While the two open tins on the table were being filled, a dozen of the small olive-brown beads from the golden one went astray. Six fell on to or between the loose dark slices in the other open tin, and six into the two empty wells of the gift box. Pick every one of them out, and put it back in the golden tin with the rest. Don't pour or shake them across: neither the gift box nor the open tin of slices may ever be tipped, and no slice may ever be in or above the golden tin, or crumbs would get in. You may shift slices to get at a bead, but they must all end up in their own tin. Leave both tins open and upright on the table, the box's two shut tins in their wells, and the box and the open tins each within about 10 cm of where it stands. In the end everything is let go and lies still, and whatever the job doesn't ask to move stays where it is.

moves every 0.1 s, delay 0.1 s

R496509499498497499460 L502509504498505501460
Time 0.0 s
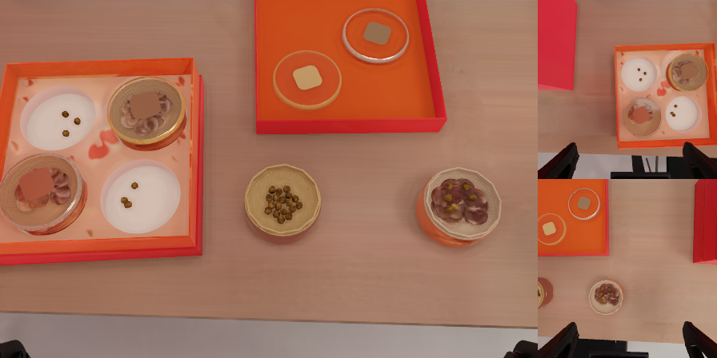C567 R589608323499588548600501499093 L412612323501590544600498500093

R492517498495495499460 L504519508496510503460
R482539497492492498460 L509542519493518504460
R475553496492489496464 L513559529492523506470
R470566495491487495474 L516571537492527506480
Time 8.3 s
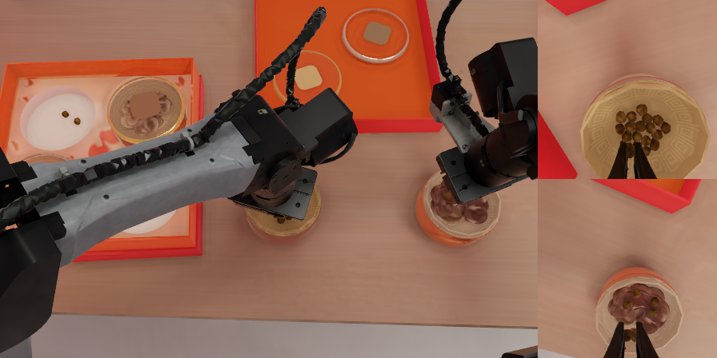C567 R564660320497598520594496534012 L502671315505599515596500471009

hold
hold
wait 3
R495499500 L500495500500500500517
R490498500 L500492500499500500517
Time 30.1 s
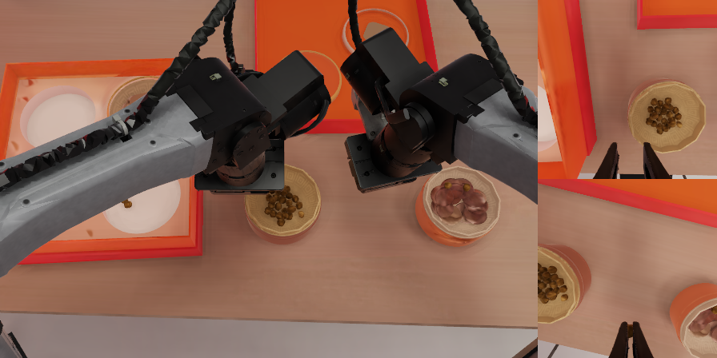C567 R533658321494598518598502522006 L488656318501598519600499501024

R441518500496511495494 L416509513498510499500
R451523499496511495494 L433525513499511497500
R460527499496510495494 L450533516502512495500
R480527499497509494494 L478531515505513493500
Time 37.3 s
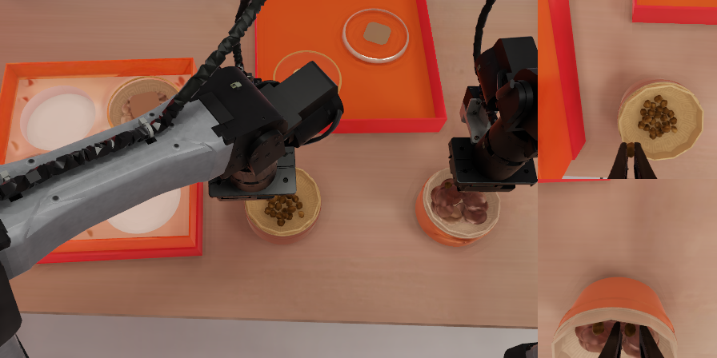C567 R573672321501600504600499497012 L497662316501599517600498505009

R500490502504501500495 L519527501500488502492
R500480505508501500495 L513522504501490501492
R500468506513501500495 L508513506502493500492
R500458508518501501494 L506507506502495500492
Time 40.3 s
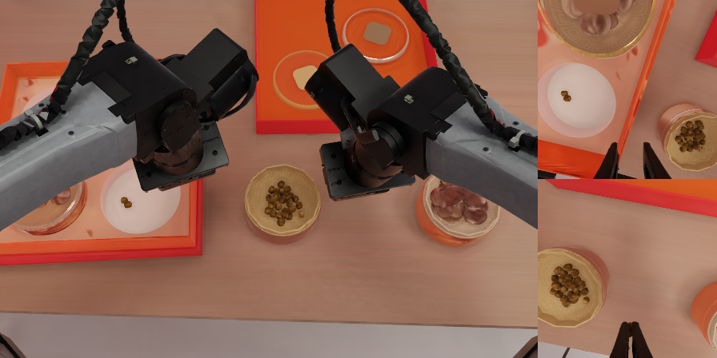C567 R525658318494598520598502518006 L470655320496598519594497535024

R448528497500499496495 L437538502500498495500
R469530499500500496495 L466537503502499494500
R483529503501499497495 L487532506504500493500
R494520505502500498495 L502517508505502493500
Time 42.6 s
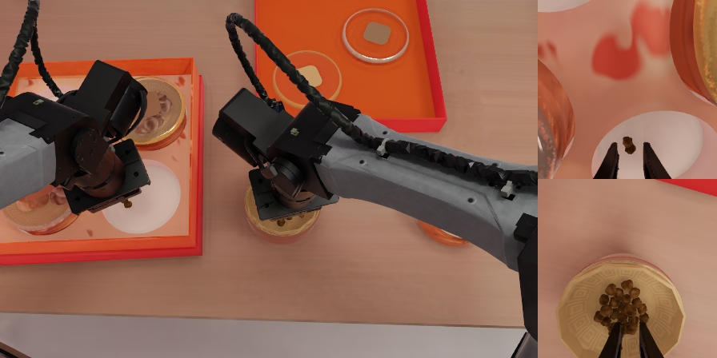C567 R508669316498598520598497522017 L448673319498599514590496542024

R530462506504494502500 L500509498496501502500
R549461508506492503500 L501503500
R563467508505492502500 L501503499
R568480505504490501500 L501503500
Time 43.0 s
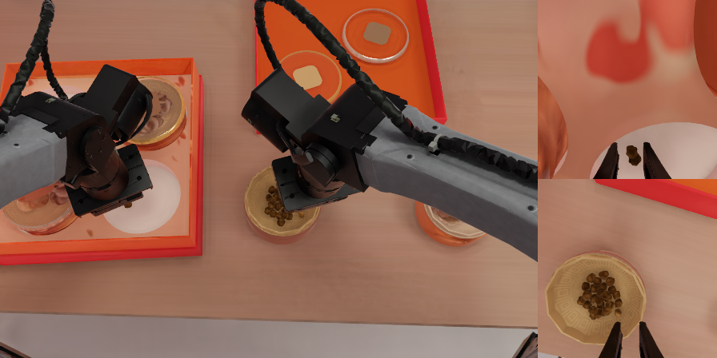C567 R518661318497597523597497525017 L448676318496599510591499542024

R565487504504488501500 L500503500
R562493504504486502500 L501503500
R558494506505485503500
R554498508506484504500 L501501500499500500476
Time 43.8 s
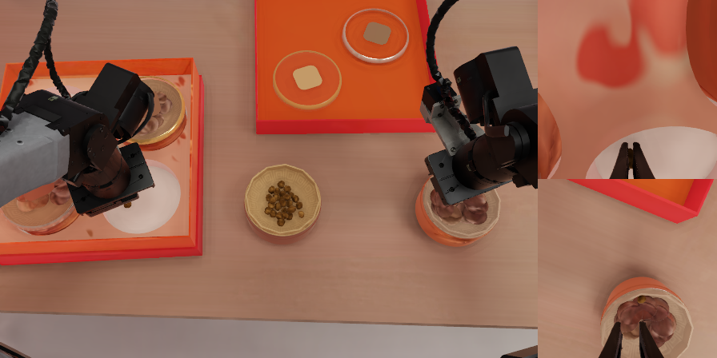C567 R563663321496597525594495534017 L448676319497599510591499541007

R505504508508486504500 L502459507516500494494
R498498508508489504500 L500467505513499495494
R495493508507492504500 L498481502507499498494
R495490508506495504500 L498493500
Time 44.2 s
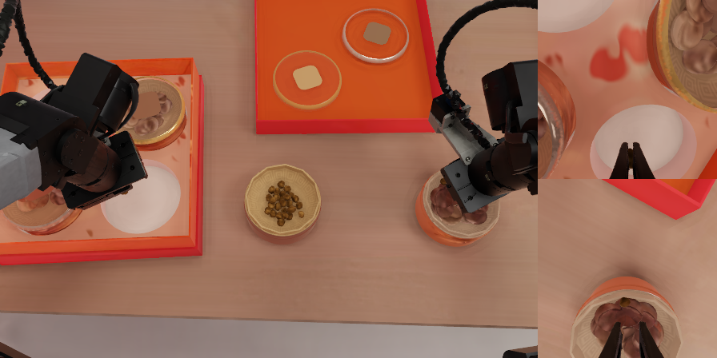C567 R567667321493596526590495543017 L449667321502598522591489541007

R495490507505496504500 L498496499
R496490505505497504500 L498496500
R496490505505498504500 L498496501
R497491504504498504500 L498496501
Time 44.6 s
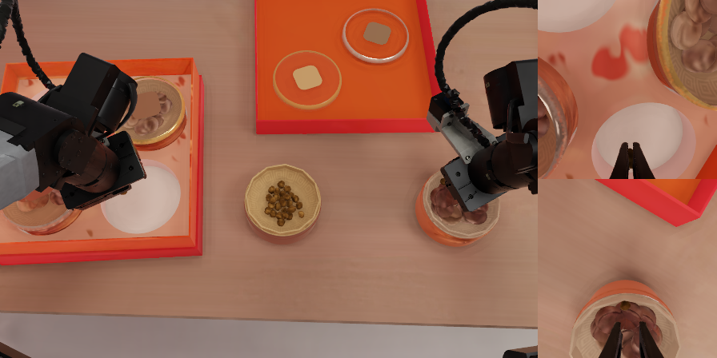C567 R566667322491596528589495545017 L449667321502598522591489541007

R497494503503499503500 L499496501
R498498502 L499496501
L500496501
L500497501
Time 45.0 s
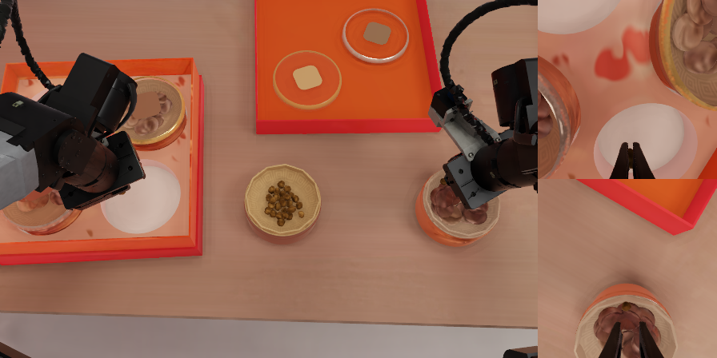C567 R566665323488594531589496546017 L449667321501597522591490541007

L500498501
hold
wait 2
R499507501496500499500 L503493500
R497514503493500499500 L505486499499500501494
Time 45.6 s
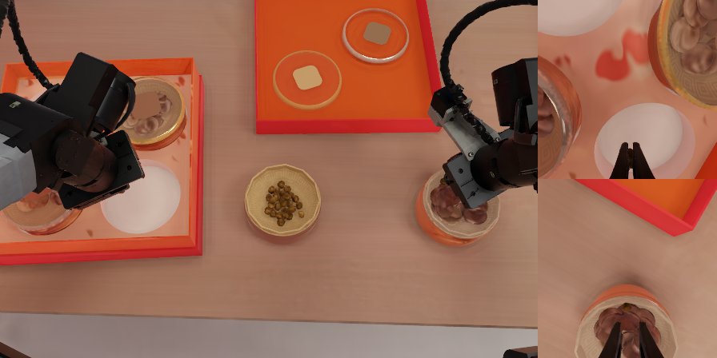C567 R566665323488594531588496546017 L448666321501597523591489541006

R498520501491500498500 L519476498
R499522500490501498500 L533470495498500502494
R499513500494501498500 L547476489496500503494
R499506502497501498500 L553486485494498505494
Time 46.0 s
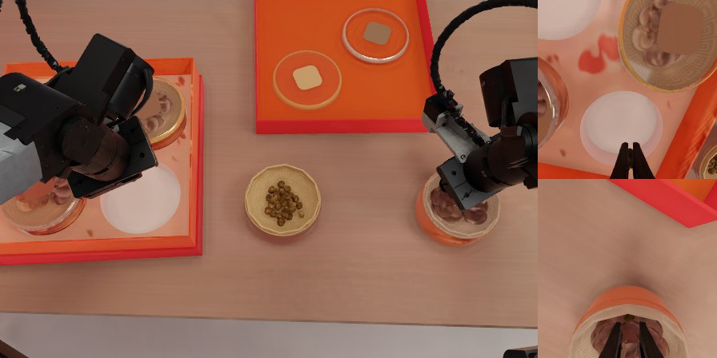C567 R565671323488597523588500547017 L457656322503597526591487538006

R500501503 L555498482493497506494
R500501503 L556503483493495506494
R500502503 L556510485494494506494
R500502503 L556515486495494506494
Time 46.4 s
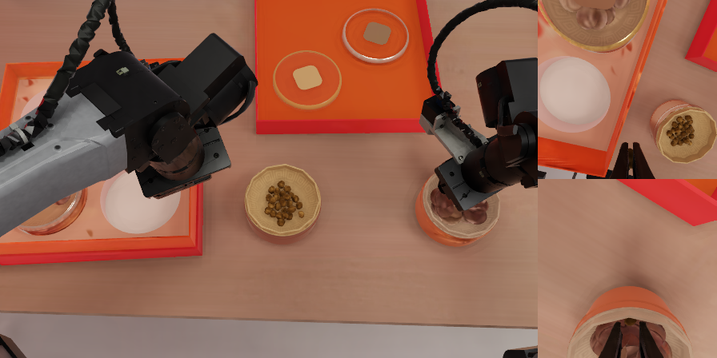C567 R565671323489597522588500547017 L479652318501597522593491536006

R500502502 L552527486495495506494
L548534487495495506494
R501501500499501500482 L534541490496495506494
R501501500499501500482 L524543494496496505494
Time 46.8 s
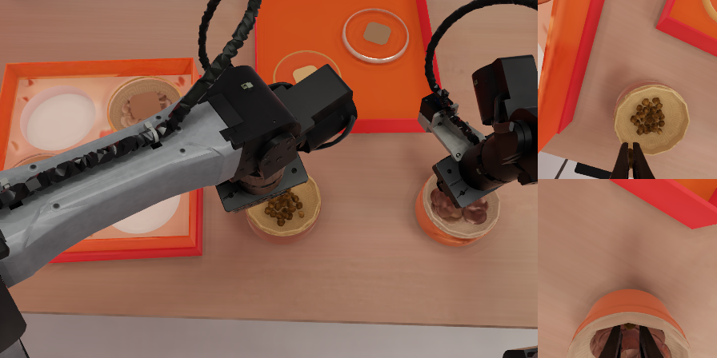C567 R565671323490597522589499546012 L498659315498598519592495538006

R500491502504501501493 L511538497497497505494
R500481503508500501493 L507531500498498503494
R500469505512500502493 L504521501
R499460506516500503493 L502515499
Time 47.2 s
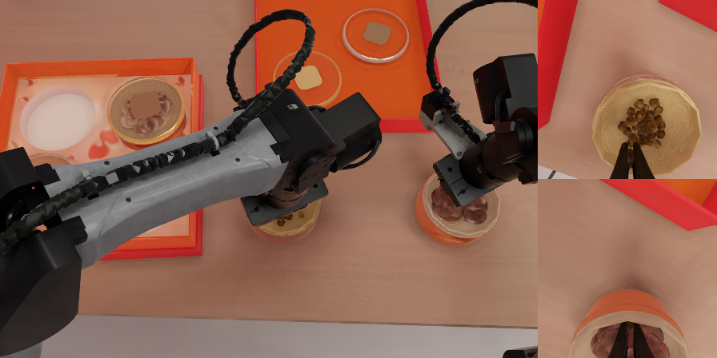C567 R565669324490596525589498546007 L502668314494598517591499541006

R500470504512500502493 L500514498
R500483501507500502493 L499514497498500503494
R500494499 L498514497498500503494
R500496499 L498514497498500504494
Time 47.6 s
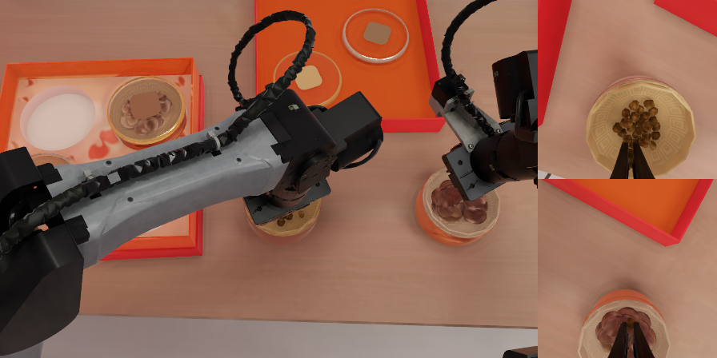C567 R565662326488593535589494545007 L503668314495598517591497541006

R499496499 L497512497498500503494
R499496499 L497509497
R499496499 L497504498
R499497499
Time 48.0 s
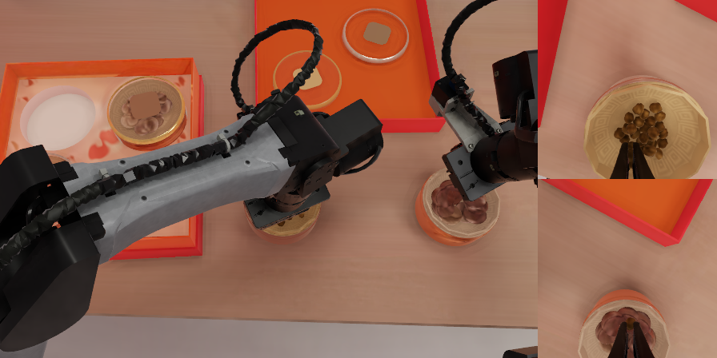C567 R565661326488593536589494545007 L503671314493599516591500541006

R499499499
hold
R500501498
R501501499
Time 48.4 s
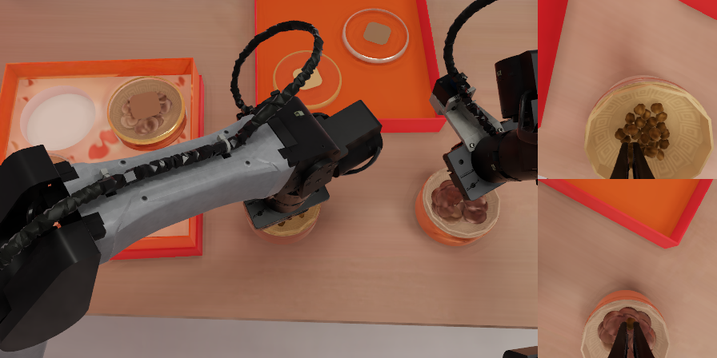C567 R564660326487592537589494545007 L503671314493599516591500541006

R501501499
R501502499
R500502498
R500502498
R500501499
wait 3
R493500498498500499493 L501496500500500500514
R486498497 L501492500500500500512
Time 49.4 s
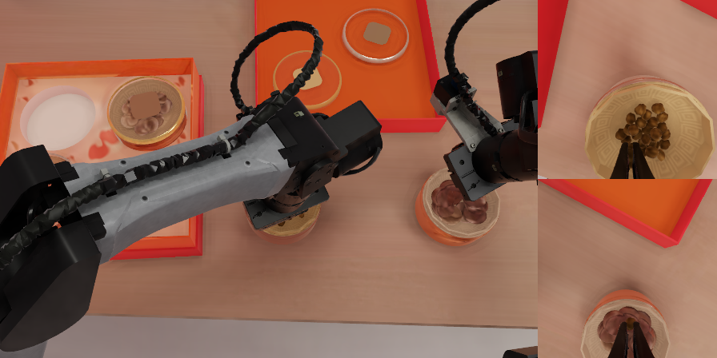C567 R565660325487592536589495545007 L502672313492599515591501541007

R468496494496500499493 L498482500502503500509
R454492493496501498493 L495473500503506501500
R441490494495503498493 L478456502504511500500
R436491494495506498493 L462439504506514499500
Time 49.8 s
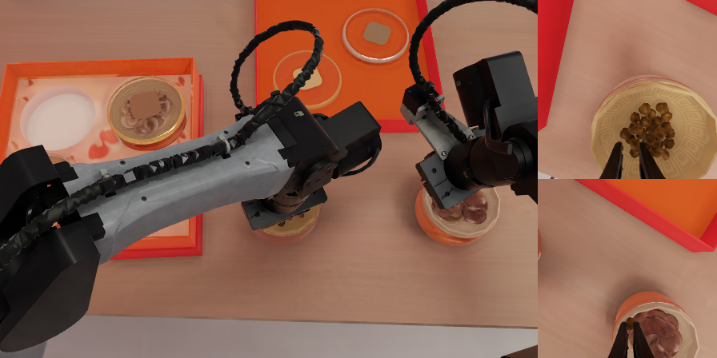C567 R552660322485594532586497551007 L501670313491598515592502539017

R436495493494508497493 L442433504507517499540
R436498492494509496493 L427438506507518502540
R437504493495510496493 L420451506507519504540
R437509493495510496493 L421459505506520505537
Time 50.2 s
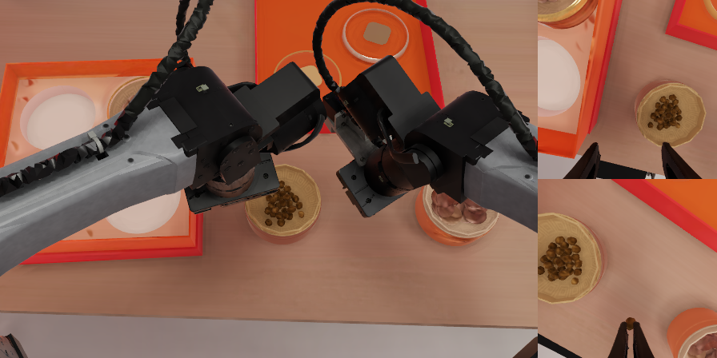C567 R528658317486596525585499553007 L485651314498597523596496527061

R448518494496509496493 L429466503505520505527
R458524497496508497493 L437469503505520505510
R476524501497508497493 L455479501504519504500
R486521506499506498493 L470487499503518504500
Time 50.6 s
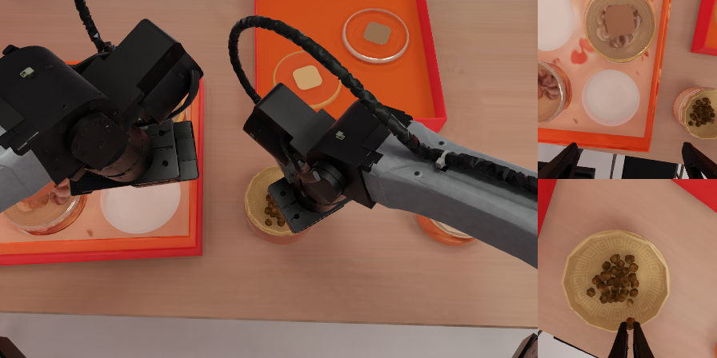C567 R512664313490598518587500550007 L462640315498596529599498514092

R491511508501505500493 L486493498501515502500
R492505508503503500493 L496496499501510501500
R493502507503502500493 L500496499500507499500
R494502506 L500496499501504499500
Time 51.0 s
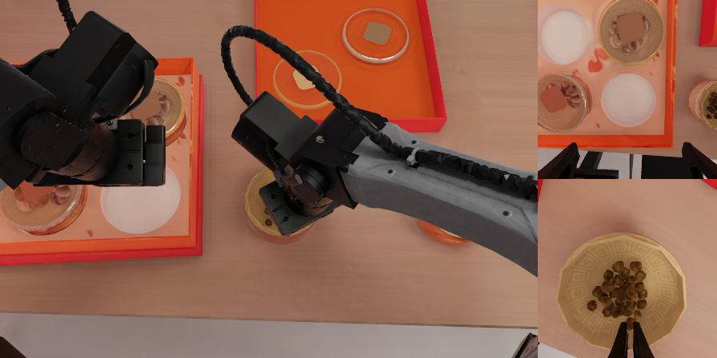C567 R510668313491598517589500546007 L456638315498595530600501502092

R495503505 L501496500501503498500
R495503505 L500496500
R496502505 L500496500
R497500505 L500497500
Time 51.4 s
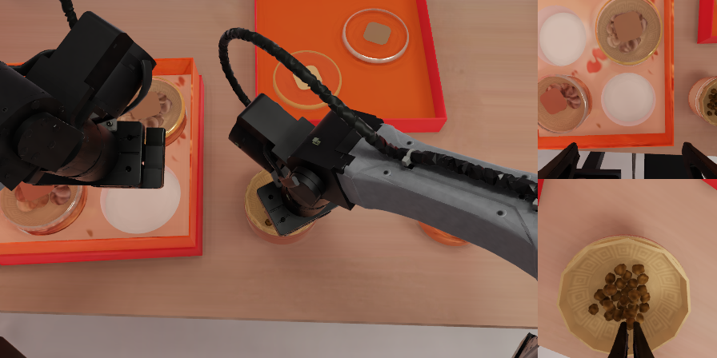C567 R509669313491598517589500546007 L456638314499595530600501499092

R499499504
R500499502
hold
L501500502
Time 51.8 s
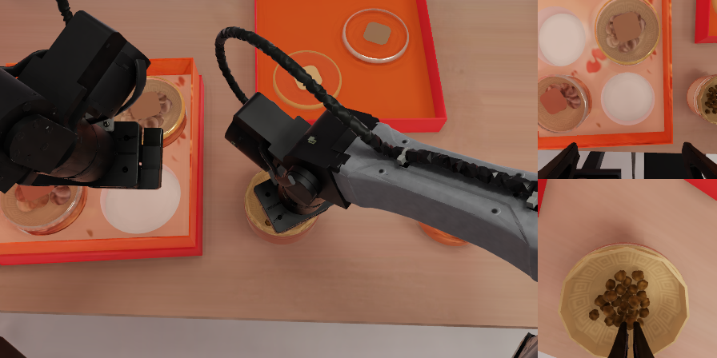C567 R509669314492598519589498545007 L456638314501595530600500499092

L501500502
hold
hold
hold
hold
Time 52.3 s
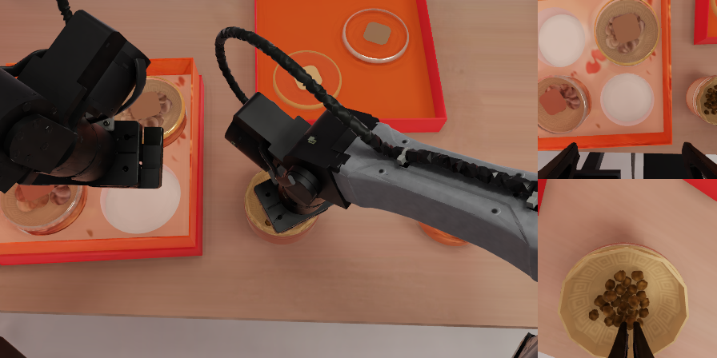C567 R509669314492598519589498545007 L456637314501595531600499499092

hold
R500497500499500500514
R500493500499500500511
R504484499500504500509
R509477497501507500500
R528464493502512500500
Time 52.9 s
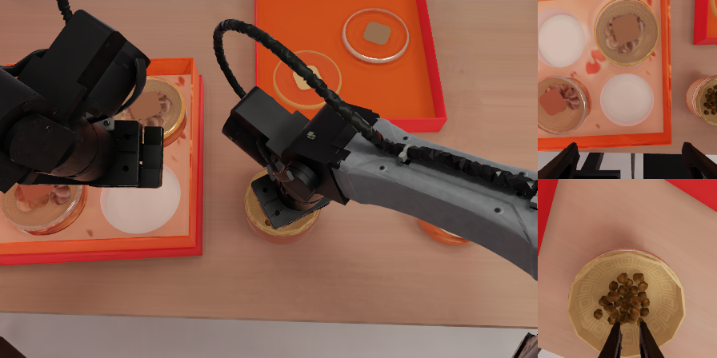C567 R508666315492598520590499544018 L456637314501595531600499499092

R545448491504516501500
R563440489506518502540
R577445487506520500540
R586460482503520498540
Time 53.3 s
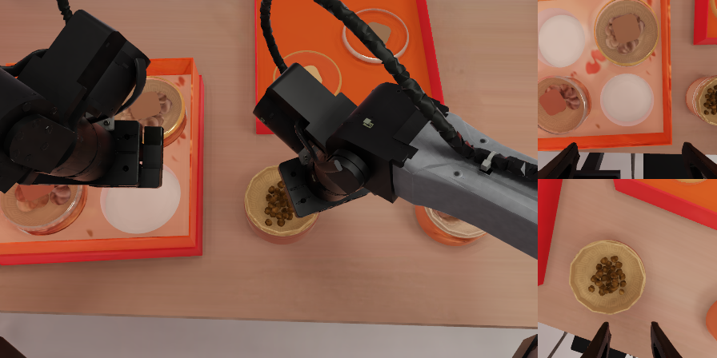C567 R518650314490596527595501531047 L456637314501595531600499499092

R587469479501520496536
R579477480500518496525
R571481480501516497508
R552489482500513497500
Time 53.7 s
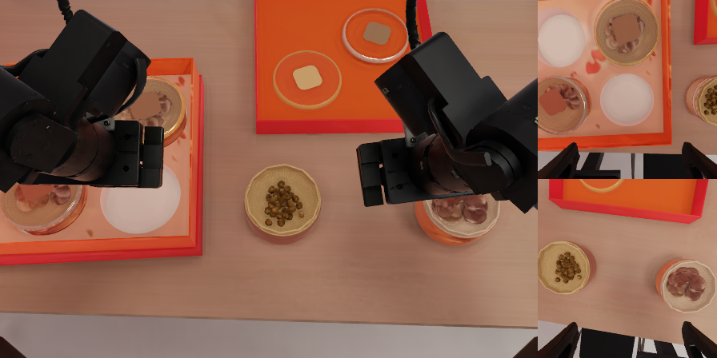C567 R543637312495594535600502509092 L456638314501595531600499499092

R539496484499510497500
R522501488498505497500
R513504491498503497500
R509505493499502498500
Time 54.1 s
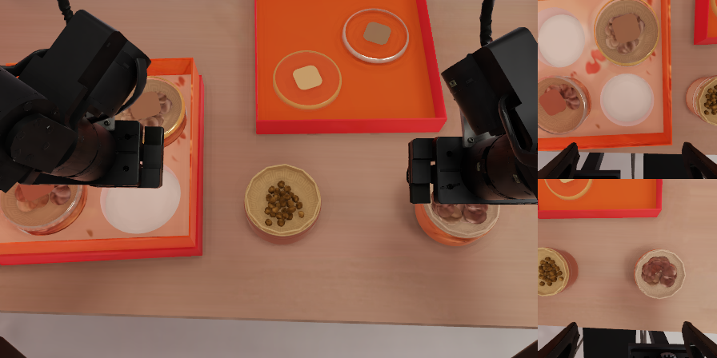C567 R553633310500593536600501499092 L456638314501595531600499499092

R507504493
R507504494
R507503494
R505502495
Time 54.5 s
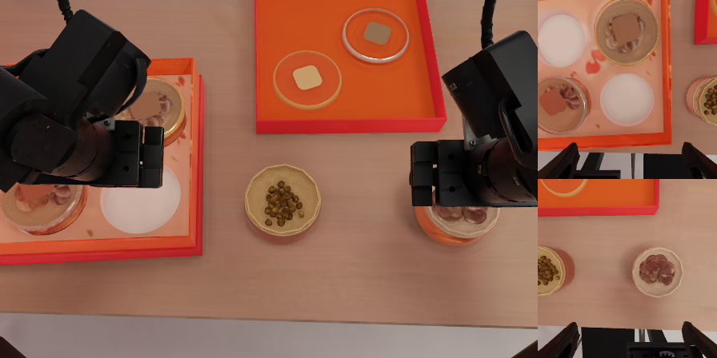C567 R554634309501594535600500498092 L456638314501595531600499499092

R504501497
R502501499
hold
hold
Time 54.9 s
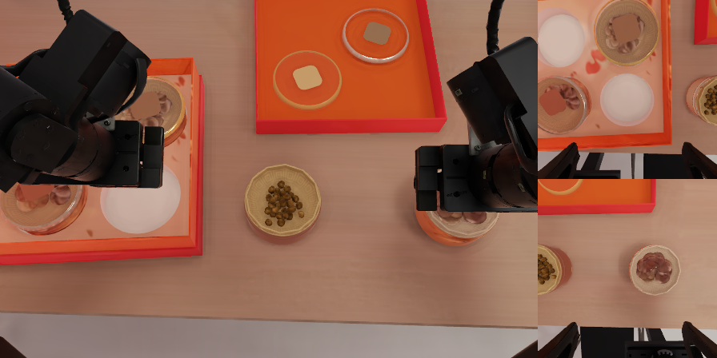C567 R555634308502594535600499498092 L456638314501595531600499499092

hold
hold
hold
hold
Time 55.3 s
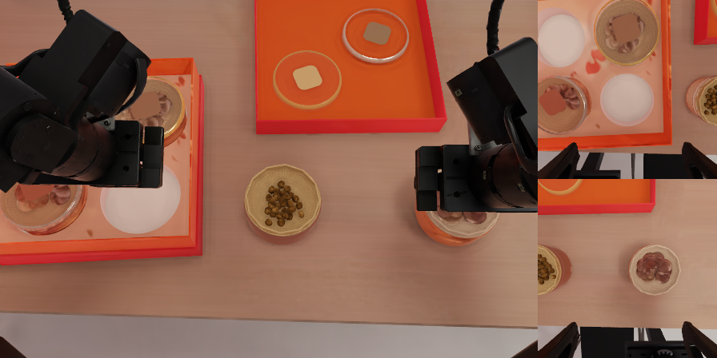C567 R556635308502594535600499497092 L456638314501595531600499499092

hold
hold
hold
hold
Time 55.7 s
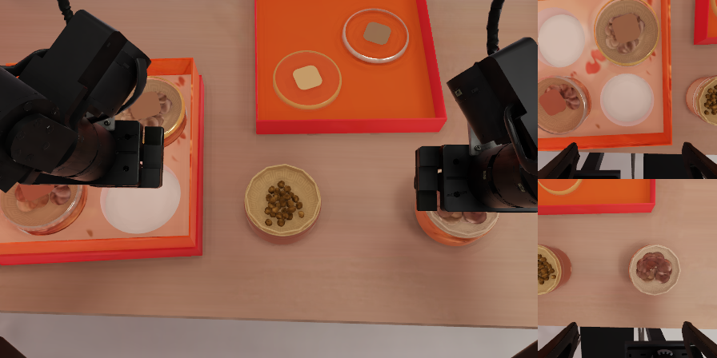C567 R556635308502594535600499497092 L456638314501595531600499499092

hold
hold
hold
hold
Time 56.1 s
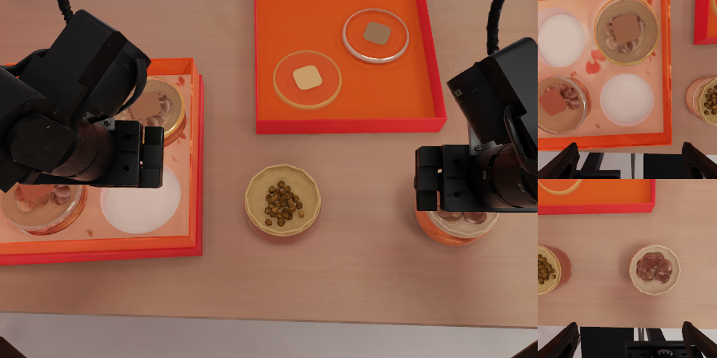C567 R556635308502594535600499497092 L456638314501595531600499499092

done
